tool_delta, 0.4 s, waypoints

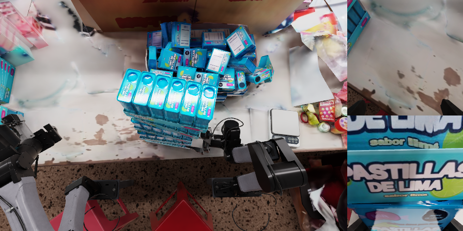R 69 792 154, -95 25 17, 17 0 99, 81. L -486 637 132, -34 78 53, 84 -1 55, 91. Camera 844, -1 95 31, 100 1 0

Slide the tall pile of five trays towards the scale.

R501505482503502498483 L500500500500499500501
